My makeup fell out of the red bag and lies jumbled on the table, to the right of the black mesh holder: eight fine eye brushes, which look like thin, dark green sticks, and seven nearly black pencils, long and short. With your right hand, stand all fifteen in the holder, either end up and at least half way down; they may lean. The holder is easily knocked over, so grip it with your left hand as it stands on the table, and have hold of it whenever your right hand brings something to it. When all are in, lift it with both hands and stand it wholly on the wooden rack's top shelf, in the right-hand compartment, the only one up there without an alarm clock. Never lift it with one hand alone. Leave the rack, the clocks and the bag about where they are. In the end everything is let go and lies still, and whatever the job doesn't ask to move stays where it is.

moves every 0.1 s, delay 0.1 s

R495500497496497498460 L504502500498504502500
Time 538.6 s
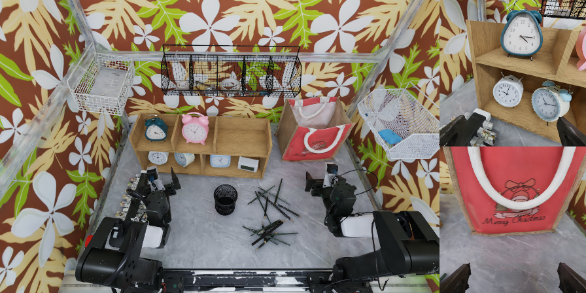C551 R602694377506526596600493496094 L443681370476506597597492525093

R490499493492494497460 L507503499497509503500
R482496488488490494460 L513506499494515505500
R476495487485487492476 L517507498493520507500
R471501484480485491485 L522511498491524509500
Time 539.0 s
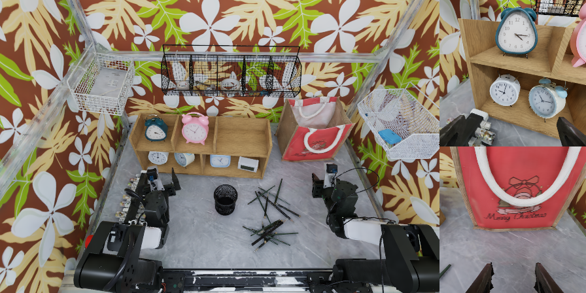C551 R600692374503531595599490500040 L444681370482507598598494518093

R470509480476484490500 L525515497489526510500
R471513477474484490500 L527517496488527510500
R471514475473483489500 L529515496489528510500
R471512474473483489500 L531514495491529509500
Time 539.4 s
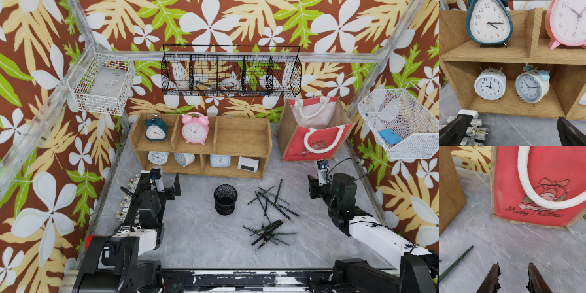C551 R591690371493547588597482517031 L449685369503516599600502497093

R472509472474483489500 L532512494493530508500
R473507471475484490500 L534512490494530506500
R474506471476484490500 L535511487496530505500
R475506471476484490500 L536511485496531504500
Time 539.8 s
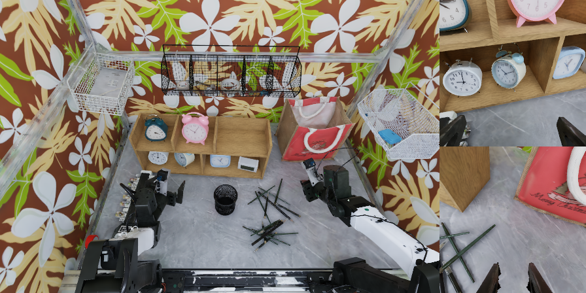C551 R583690365486567573591479537031 L457690367527526593595506471093

R476507471475484489500 L535512484497531504500
R477506470475484489500 L535512483497530503500
R477504470476485489500 L535512482498530502500
R478504469476485489500 L535511480499530499500
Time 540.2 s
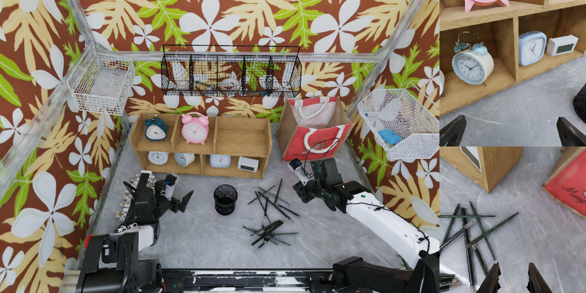C551 R574690360483582555581481555031 L466696362550532581584506446093

R479503469476485489500 L536510479500530497500
R481502469476485488500 L536509476502530496500
R482501470477486489500 L535505477504529495500
R489501474482489491500 L528498484506523495500
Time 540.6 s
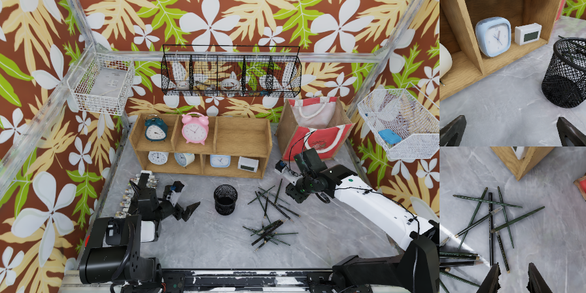C551 R565689354485593534570486570031 L475703355569534563568499426093

R492501475484491492500 L525495486507520495500
R493500476485491493500 L522494488508518495500
R491499479486491494500 L521495489507517495500
R492499482488492495500 L518496490506515496500
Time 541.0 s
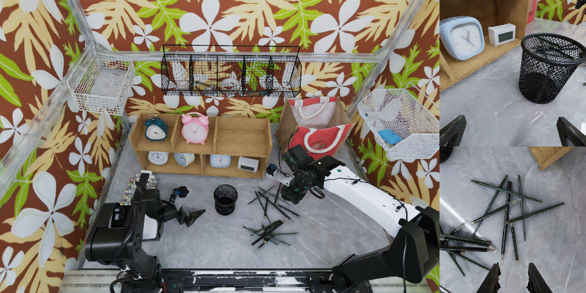C551 R562690350489597520562491578031 L481705351581531551554496416093

R495499484490494497500 L514493494506512497500
R495499485491495497500 L512493495506511497500
R495498486492495498500 L511495494505510497500
R493498486492495498500 L511498493504510497500
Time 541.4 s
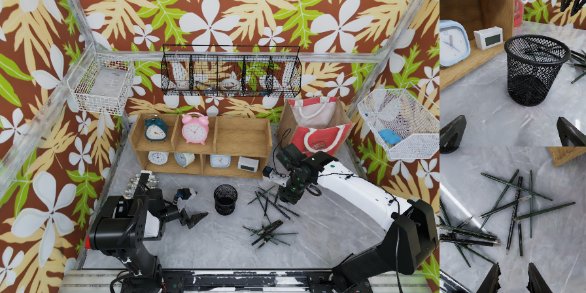C551 R560690347492599513559494581031 L485705349586527544546497411093

R493498486491495498500 L512498493503510498500
R493498487491495498500 L511498493503510498500
R495499488492495498500 L510497494503508498500
R498499488494496498500 L507499495502506498500
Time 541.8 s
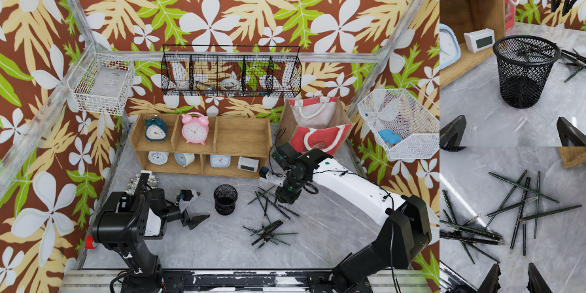C551 R558689347494599508556497583031 L487706347589526539541498409093

R499498489495497499500 L505498496502505498500
R499498490496498499500 L504497497502504498500
R499498491496498500500 L504496497502504498500
R498498492496498500500 L504497497502504499500
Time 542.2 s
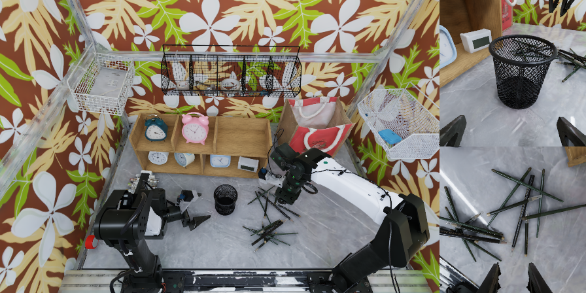C551 R558689346494600506555498584031 L488706347589525537539498408093

R499498493497498500500 L503498497501503499500
R499499496 L502498498
R500501497
hold
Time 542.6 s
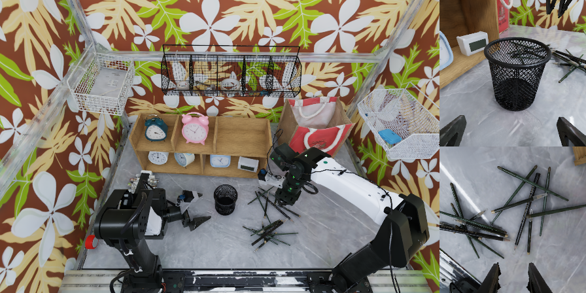C551 R557689344494600504553500585031 L488705346591524535536498407093

hold
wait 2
R506499498501505500500 L503496505502499499500
R512498496501510501500 L505491509505498497500
R521497492502517502500 L509492511506497496500
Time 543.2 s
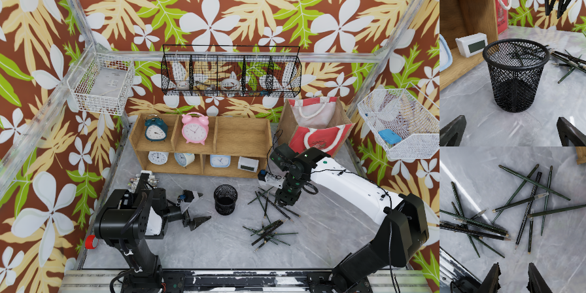C551 R557689343495600503554500584031 L489705346591523534535500406093

R529495489503523502500 L511495512504495496500
R531495494504527503500 L514498512503495497500
R528498499505527503500 L515499512501495497500
R521508513504525502500 L515501513500495498500
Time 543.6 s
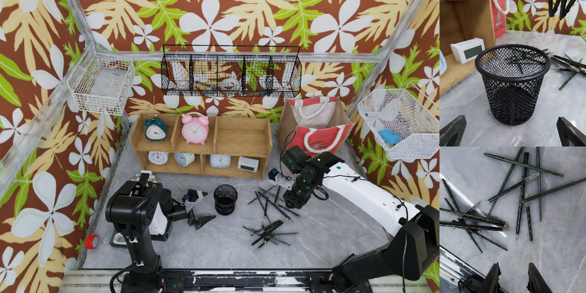C551 R565688341494600505568500573031 L494705347592519533534500406093

R514516526504523502500 L515502514500495498500
R507520538504520502500 L512501513500495499500
R504525543504518501500 L510501511499495500500
R501521539504515501500 L506500510499494500500
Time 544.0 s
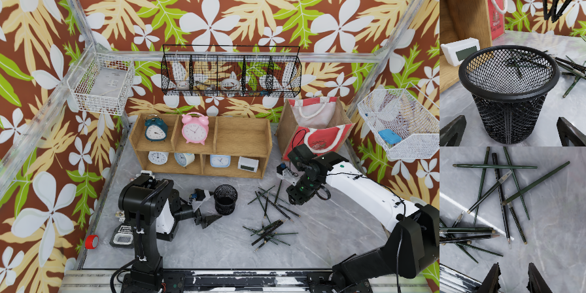C551 R569692346494600507581501558031 L500707349593519532533499406093

R500516542506514501500 L506501510499495500500
R500513547507514502500 L506501509499495500500
R501512544507513501500 L505501509499495500500
R502514542506513501500 L505501509499495500500
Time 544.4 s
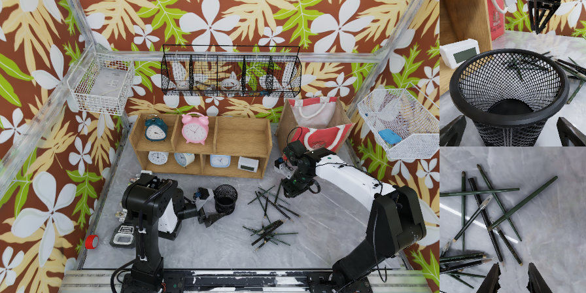C551 R568699357494599508587501549031 L503707350593519533534499406093

R502513538506513501500 L504501509499495500500
R503511537506512501500 L504501509499496500500
R504508531505511500500 L503501508499496500500
R504506527505509500500 L503502507499496500500
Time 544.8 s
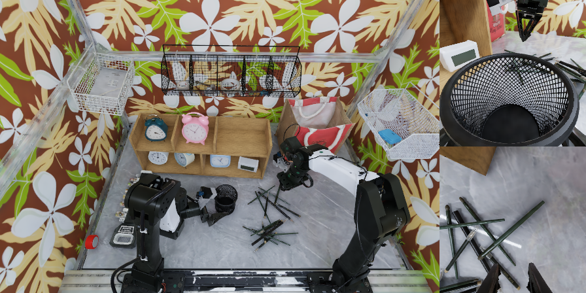C551 R567705366494599510591502541031 L505707351592519533534499406093

R504505524504509500500 L503503506498496500500
R505505522504508499500 L503503506498496500500
R506505519504508499500 L502502506499496500500
R506504517504507499500 L501502506499496500500
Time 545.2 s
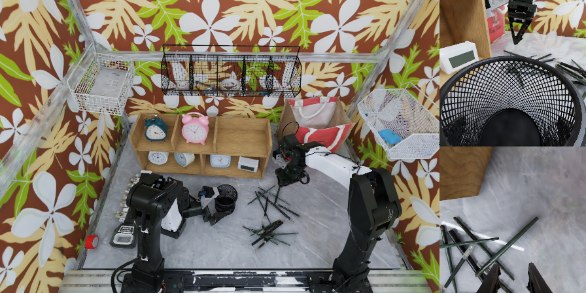C551 R567707372493599512593502537031 L507707352593519533534499406093

R506503516504507499500 L500502506499496500500
R506502514503506499500 L502501506499497499500
R507501512503505499500 L505501506
R507500510503505499500 L504501505
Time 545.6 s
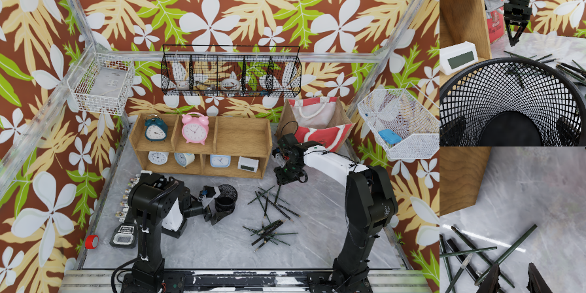C551 R566708374493599512594502534031 L509707352593519533533499406093

R507499508503504499500 L501500505500497500500
R506499508503504499500 L498499506500496500500
R506499508503504499500 L498499506500496500500
R506499507503504499500 L498500505500496500500
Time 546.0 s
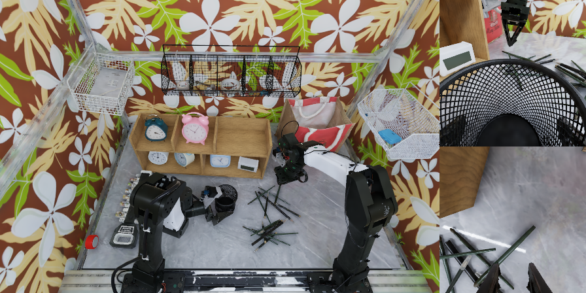C551 R567708374493599513594502533031 L510707352593519532533499405093

R504500505502503499500 L498500505500496500500
R503500503 L498499504
L499499503
hold
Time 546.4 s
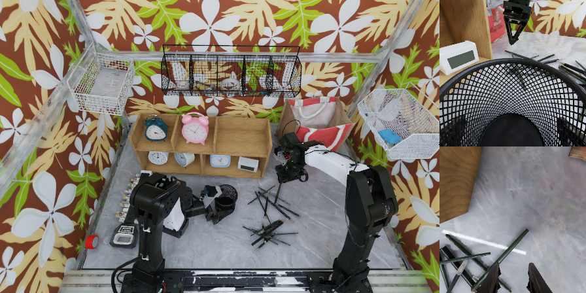C551 R568708376494599515595501530031 L509707353592520534535499406093

hold
hold
hold
hold
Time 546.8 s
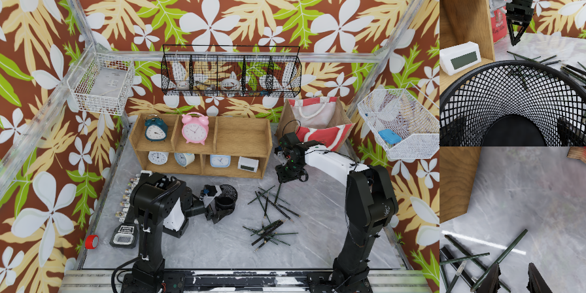C551 R568708376495599515595501530031 L509707354592519536536499407093

L500501498
L500501498
L499501498
L499502499
L499501499
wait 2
L500501499500501500495
L500501500500501500495
L500501500500501500490
L500500500500500500490
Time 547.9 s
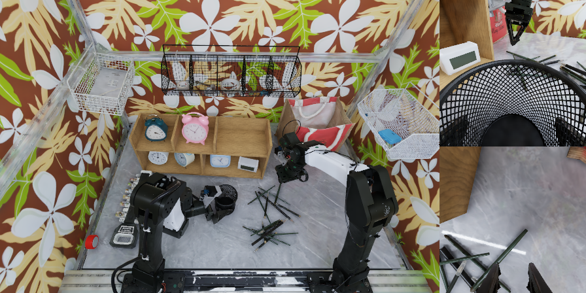C551 R568708376495599515595501530031 L509707353592519535536499407088

L500500500500500500490
L500500500500500500490
L499500501500500500495
L500500500500500500495
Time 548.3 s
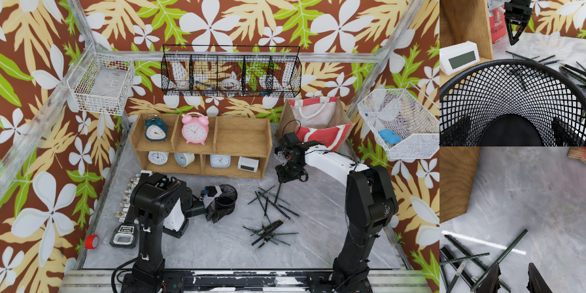C551 R568708376495599515595501530031 L509707353592519535536499407083

L500500500500500500495
L501500500500500500505
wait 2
R500503499500500500505
R501506499500500500505
R501509499
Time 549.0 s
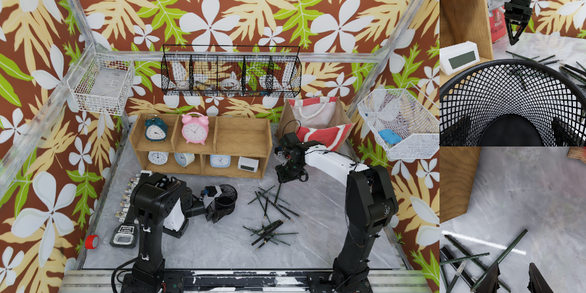C551 R568708376495599515595501530034 L509707353592519535536499407083

R502512498
R502514498
R502514499
R501510500
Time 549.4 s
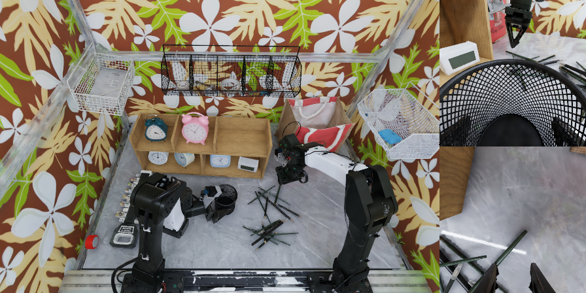C551 R569710376495599515595501530035 L509707353592519535536499407083

R500510500
R500510500
R500512499
R500513499
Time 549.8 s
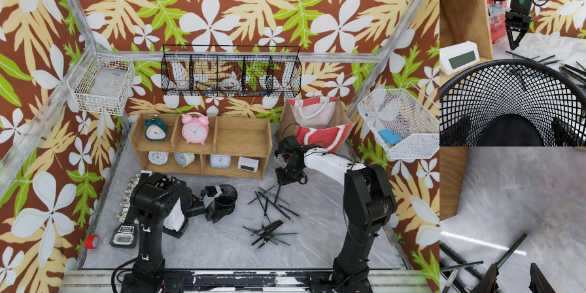C551 R569712376495599515596500530035 L509707353592519535536499407083

R500513499
R500513499
R500513499
R500513500
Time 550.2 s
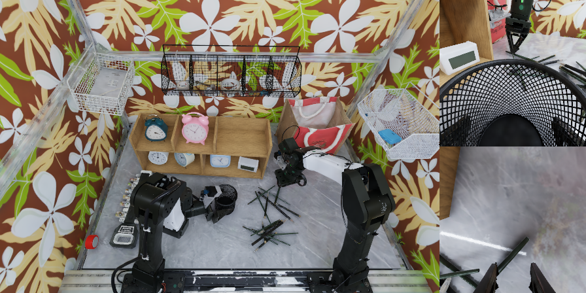C551 R569715376495599515596500530035 L509707353592519535536499407084

R500512500
R500513499
R500513498
R500513499
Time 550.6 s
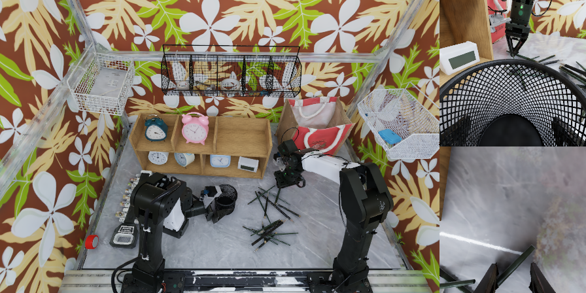C551 R569718376495599515596501530035 L509707353592519535536499407084

R500500500
hold
R500499500
hold
R500500500500500500484
R500500500500500500484
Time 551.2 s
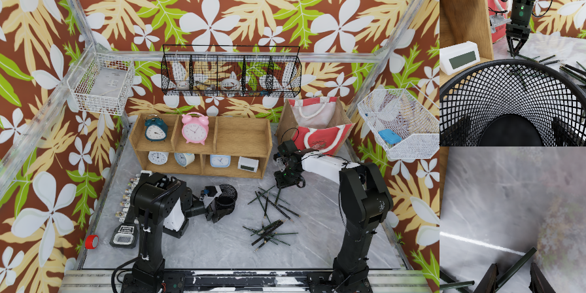C551 R569718376495599515596501530032 L509707353592519535536499407084

R500499500500500500486
R500499500500500500494
R500499500500500500492
R500500500500500500495
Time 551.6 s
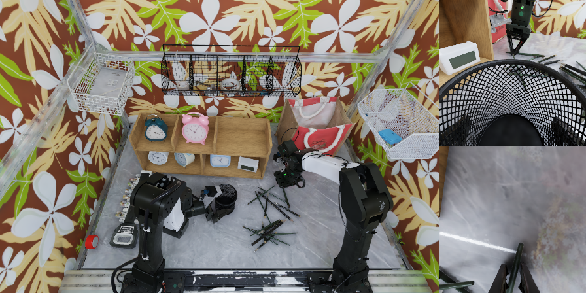C551 R569718376495599515596501529014 L509707353592519535536499407084

hold
hold
R500499500500500500490
R500500500500500500490
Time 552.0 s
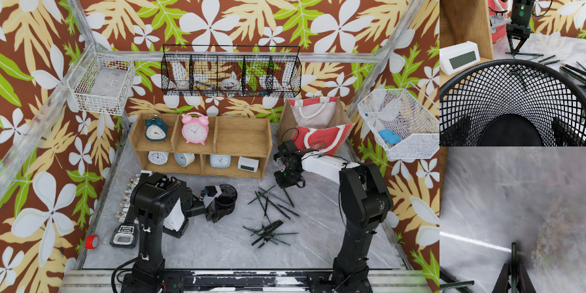C551 R569718376495599515596501529009 L509707353592519535536499407084

R500489500500500500494
R500477500500500500494
R500464501501500500494
R499454501
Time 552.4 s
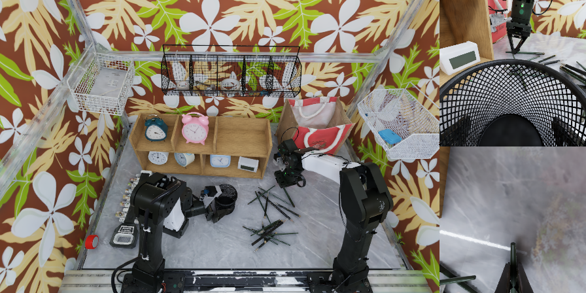C551 R569716376495599514596501530007 L509707353592519535536499407084

R500453500
R500456498
R501470496
R501482494
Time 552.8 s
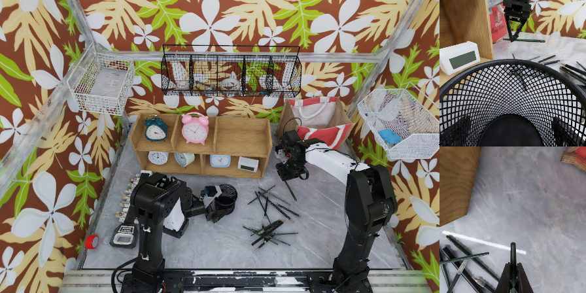C551 R569705377495599515596501530007 L509707353592519535536499407084

R501489495
R500489498
R499489500
R499489501
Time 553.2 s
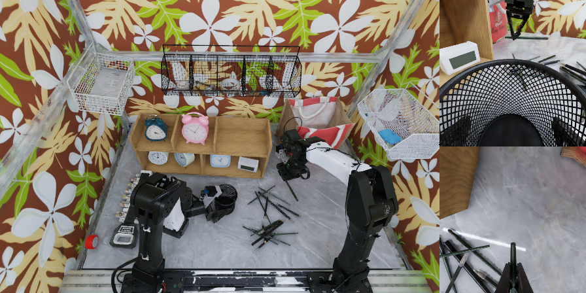C551 R569705376495599513596501529007 L509707353592519535536499407084

R499489501
R499492501
R499496501
hold
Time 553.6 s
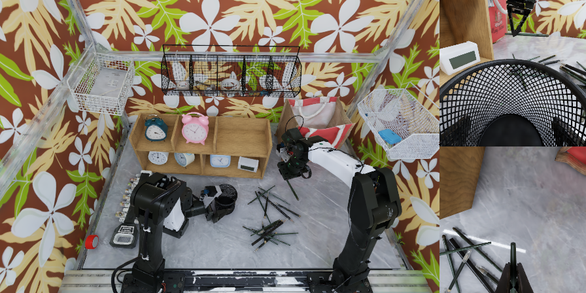C551 R569702376495599515596501530007 L509707353592519535536499407084

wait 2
R499486501504499502494
R499471502508498505494
R498450502515496508494
R498436501519494510494
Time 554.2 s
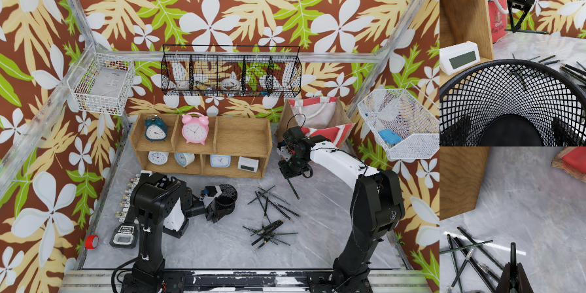C551 R569697376493598520595501530007 L509707353592519535536499407084

R489438495521493511494
R480448490521492512494
R470467484518492511494
R462480482516492510494
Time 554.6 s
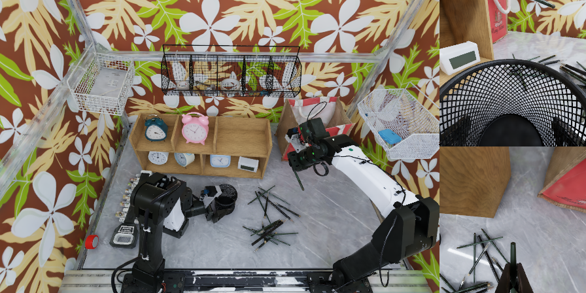C551 R568675374482589542594503535007 L509707353592519535536499407084

R459487484514493510494
R460487487515496510494
R461484488516498510494
R462482489518499510494
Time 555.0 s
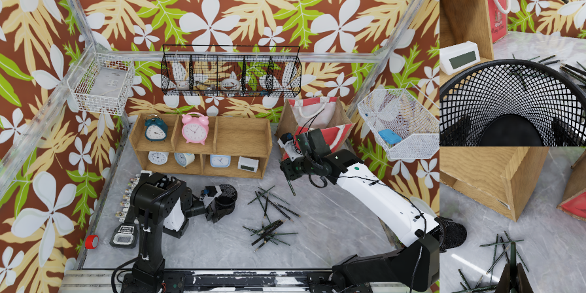C551 R556670366470580551589505544007 L509707353592519535536499407084

R463480489518499511494
R464480490519500511494
R464479491518500511494
R464479491519501511494
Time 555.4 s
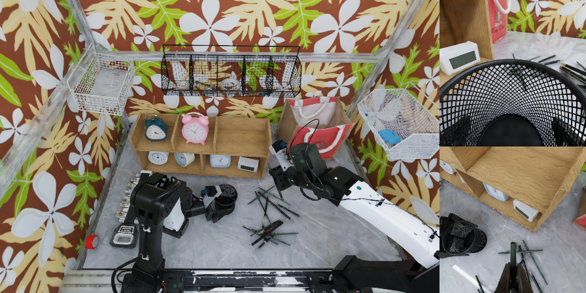C551 R544664358460569561586505551007 L509707353592519535536499407084

R464477491519501511494
R465477490519501512494
R465475490519502512494
R466474490519502513494
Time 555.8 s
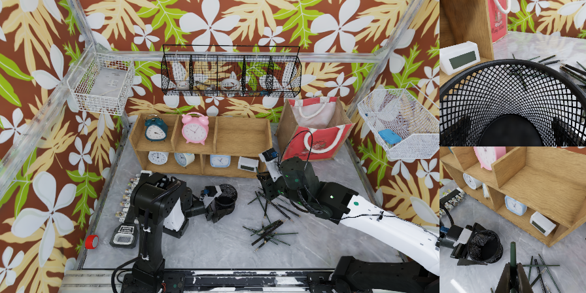C551 R532659351451555568583503556007 L509707353592519535536499407084

R466474490519502513494
R464477494520501514494
R460480498521501515494
R469486503517502511494
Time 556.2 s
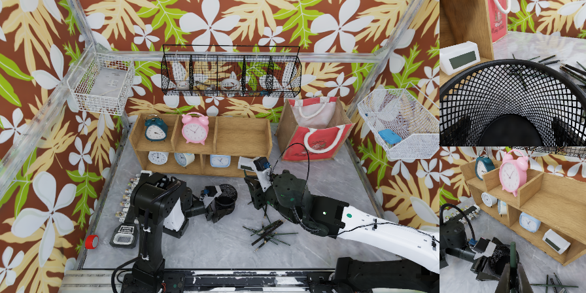C551 R520654346444537574580502560007 L509707353592519535536499407084

R471497515515501510494
R472502524515501510494
R474506524514500509494
R475514525513499508494
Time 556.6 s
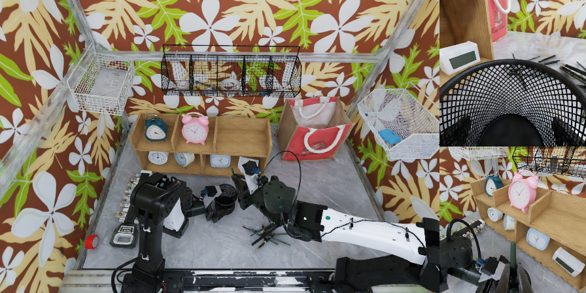C551 R510655349441524577580500561007 L509707353592519535536499407084

R477515524513498509494
R482509518511498509494
R488518509509497508494
R493523502508497507494
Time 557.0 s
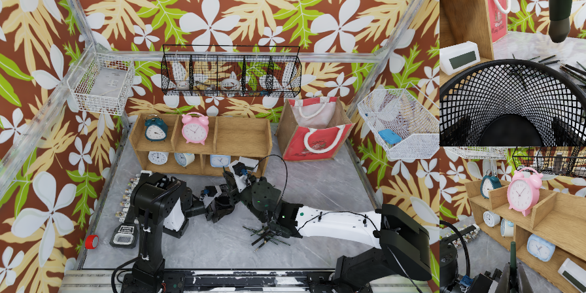C551 R505662356441516579580497560007 L509707353592519535536499407084

R496519501506498506494
R499527499504499504494
R501526498504499505494
R502525497504499505494
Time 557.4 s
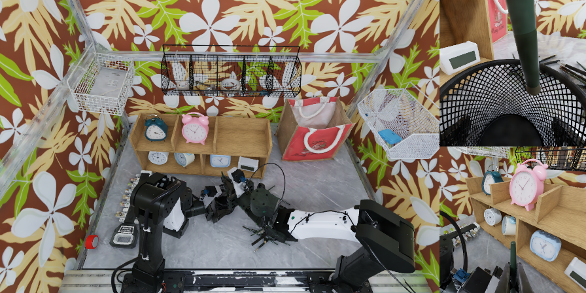C551 R504670356440512579579497561007 L509707353592519535536499407084

R502527497503499503494
R502520497503499504494
R501517497503499504494
R502517497503499504494
